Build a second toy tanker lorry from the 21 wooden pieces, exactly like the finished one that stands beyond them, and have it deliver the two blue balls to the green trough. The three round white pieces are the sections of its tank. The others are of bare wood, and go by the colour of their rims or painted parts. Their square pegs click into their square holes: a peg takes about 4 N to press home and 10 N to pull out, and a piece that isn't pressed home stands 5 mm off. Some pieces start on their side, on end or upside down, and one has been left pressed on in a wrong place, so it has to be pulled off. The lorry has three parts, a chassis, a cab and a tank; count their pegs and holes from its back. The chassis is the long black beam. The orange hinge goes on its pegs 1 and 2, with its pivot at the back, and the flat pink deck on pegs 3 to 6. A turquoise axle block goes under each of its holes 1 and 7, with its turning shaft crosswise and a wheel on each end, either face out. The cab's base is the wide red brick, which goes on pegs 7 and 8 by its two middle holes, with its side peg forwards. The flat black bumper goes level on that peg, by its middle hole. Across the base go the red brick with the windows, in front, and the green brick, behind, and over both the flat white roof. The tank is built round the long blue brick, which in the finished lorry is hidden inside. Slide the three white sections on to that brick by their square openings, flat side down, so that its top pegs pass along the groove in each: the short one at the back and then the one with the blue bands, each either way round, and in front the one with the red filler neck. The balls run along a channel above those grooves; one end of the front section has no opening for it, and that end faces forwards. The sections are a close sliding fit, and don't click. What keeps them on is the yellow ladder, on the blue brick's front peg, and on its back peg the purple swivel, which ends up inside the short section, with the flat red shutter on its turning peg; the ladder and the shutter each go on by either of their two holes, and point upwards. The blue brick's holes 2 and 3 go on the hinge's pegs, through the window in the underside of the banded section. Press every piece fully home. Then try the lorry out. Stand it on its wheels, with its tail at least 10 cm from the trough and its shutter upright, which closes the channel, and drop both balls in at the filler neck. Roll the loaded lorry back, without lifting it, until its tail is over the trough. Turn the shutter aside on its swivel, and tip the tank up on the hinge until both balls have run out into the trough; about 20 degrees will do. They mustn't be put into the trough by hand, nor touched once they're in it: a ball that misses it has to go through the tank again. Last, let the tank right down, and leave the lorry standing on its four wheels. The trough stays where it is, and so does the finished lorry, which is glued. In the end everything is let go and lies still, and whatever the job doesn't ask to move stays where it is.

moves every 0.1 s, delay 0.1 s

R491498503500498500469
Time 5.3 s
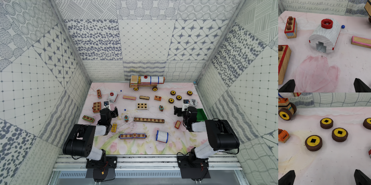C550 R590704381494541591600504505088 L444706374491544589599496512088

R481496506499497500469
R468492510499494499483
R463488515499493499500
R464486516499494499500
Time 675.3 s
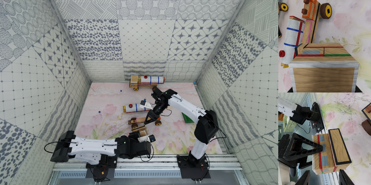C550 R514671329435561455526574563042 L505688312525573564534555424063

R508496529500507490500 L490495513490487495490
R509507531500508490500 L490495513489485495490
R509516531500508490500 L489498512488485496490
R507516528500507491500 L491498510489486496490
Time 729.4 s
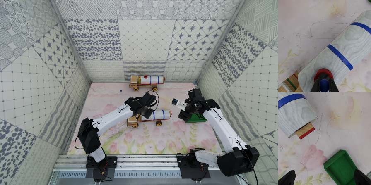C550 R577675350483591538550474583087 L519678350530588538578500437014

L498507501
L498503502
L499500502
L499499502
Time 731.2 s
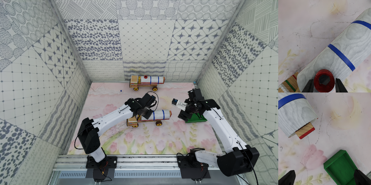C550 R577675350483591538550474583087 L519680350530588538577501437033

hold
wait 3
L500490500502500498500
L501480499504500496500
L494470508503497496500
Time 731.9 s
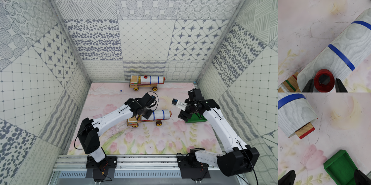C550 R577675350483591538550474583087 L519679350531587538577501437033

L488463517502494496500
L481471528501493498500
L475484533500492500500
L473500532498494502500
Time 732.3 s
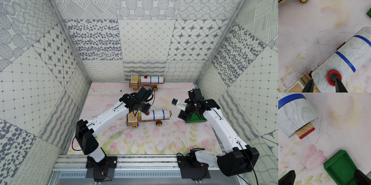C550 R577675350483591538550474583087 L514668357532584544581499442033

L482506523497497503500
L486510524497498502500
L486512528497498502500
L482513533498497501500
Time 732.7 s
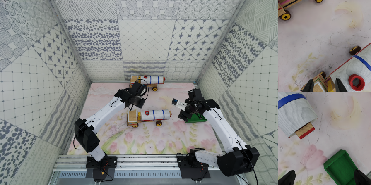C550 R577675350483591538550474583087 L505668365528585545585499448033

L486511529499497501500
L487511529499498500500
L489511533500498500500
L486513538500497499500
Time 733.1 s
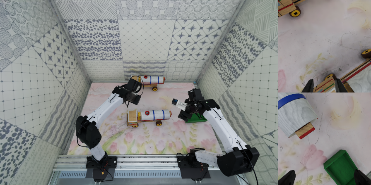C550 R577675350483591538550474583087 L497672373524586544588500453033

L488512533
L489513532501498499500
L489512534501499499500
L486514540501498499500
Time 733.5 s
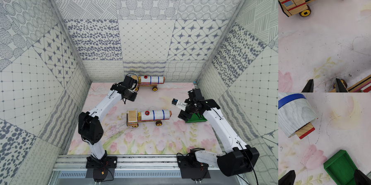C550 R577675350483591538550474583087 L490676383522587545590500457033

L488513534
L489515533501498499500
L489516533501498499500
L486518539501497499500
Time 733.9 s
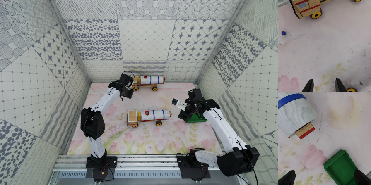C550 R577675350483591538550474583087 L484680391519587545592500461033

L488516534
L487518533501498499500
L488519533501498499500
L485521538501497499500
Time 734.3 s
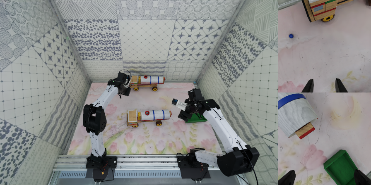C550 R577675350483591538550474583087 L477685400517587546594500465033

L488519533
L488522532501497500500
L488523532501498499500
L485525538501497499500
